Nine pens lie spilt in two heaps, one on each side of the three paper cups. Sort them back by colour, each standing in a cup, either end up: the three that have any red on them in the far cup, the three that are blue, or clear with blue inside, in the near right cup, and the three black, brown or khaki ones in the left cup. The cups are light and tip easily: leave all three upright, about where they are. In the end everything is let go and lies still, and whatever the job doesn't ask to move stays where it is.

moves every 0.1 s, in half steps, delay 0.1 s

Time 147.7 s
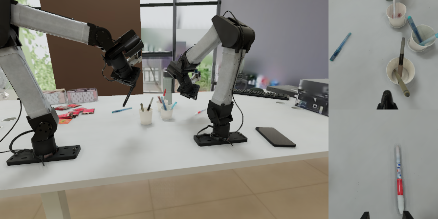C518 R539561484538570560578510438035 L467534440517566573591517463008

R519542463474498489500 L502506499
R522542463476498488500 L502506499
R521540464476498488500 L500504500
R519538465477498490500
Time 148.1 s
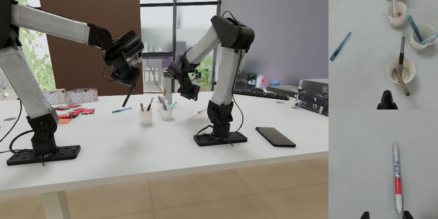C518 R539562483538571560578509438035 L467534439517566573591518463008

R519538468479498489500
R519538468480498490500
R519536468480498490500
R519536468480500490500
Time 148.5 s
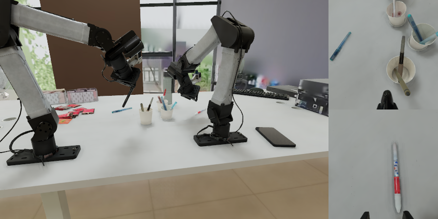C518 R539562483539571559578509438035 L467534439517566573591518463008

R517534469480500490500
R518534471480498490500
R518534471480498490500
R517534472480498490500
R515534471481498492500
R515534471481498492500
R515534471481498492500
R515534471481498492500
R515534471481498492500
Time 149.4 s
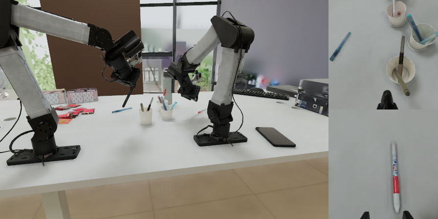C518 R540563482539571558578508438035 L467534439517566573591518463008

R515530473483500491500
R511520482487500492500
R507510490492500496500
R504504495
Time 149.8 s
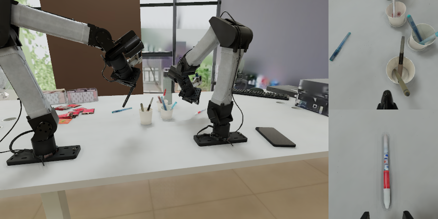C518 R541566479541574554579501438035 L467534439517566573591518463008

R503502498
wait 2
R505522506 L510482510505506494493
R508540514502498499500 L519462521509514486493
R511560522 L532446529511526479493
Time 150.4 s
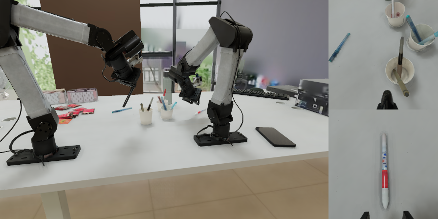C518 R543568479542574552578499437035 L468534440520565573590517460008

R510564530 L540432533511536474493
R503550538508498504500 L547426529513546470493
R497536540509498506500 L554428524514552472493
R493520533509496506500 L553432517514556472493
